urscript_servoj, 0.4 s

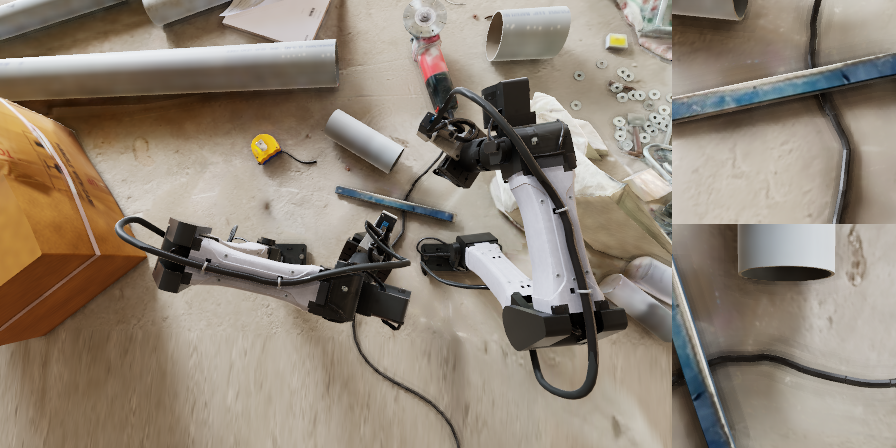R joints 7 63 63 -75 -18 -47, 196 -173 191, 21 34 -92, 84 -55 -1, 44. L joints -105 81 64 -64 -38 -74, 34 -32 169, 57 -29 -77, -46 -89 0, 42. Camera -10 -12 849, 12 10 -99, 1 -100 -10
servoj([0.1280, 1.1016, 1.0959, -1.3094, -0.3076, -0.8120]) # right
rq_move(131) # right
servoj([-1.8254, 1.4131, 1.1222, -1.1120, -0.6682, -1.2834]) # left
rq_move(139) # left

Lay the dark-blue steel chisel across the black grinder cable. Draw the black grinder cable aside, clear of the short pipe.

servoj([0.1248, 1.0988, 1.1022, -1.3079, -0.3113, -0.8109]) # right
rq_move(129) # right
servoj([-1.8254, 1.4122, 1.1279, -1.1136, -0.6610, -1.2798]) # left
